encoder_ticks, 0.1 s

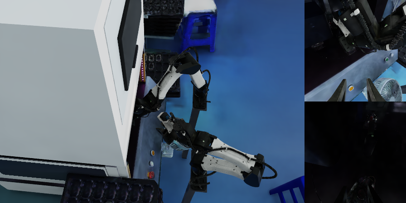R joints 37 113 61 16 21 15, 440 30 83, 82 17 -55, 20 -98 0, 32. L joints -21 28 32 -32 13 7, 208 110 214, 72 -51 -47, -58 -82 0, 32. Camera 186 736 1431, 5 -53 -85, -100 -10 0
2472,3331,2740,2230,2288,2216,32,1806,2368,2409,1680,2191,2122,32

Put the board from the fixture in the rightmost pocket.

2468,3346,2740,2222,2287,2221,30,1806,2368,2409,1680,2191,2122,33
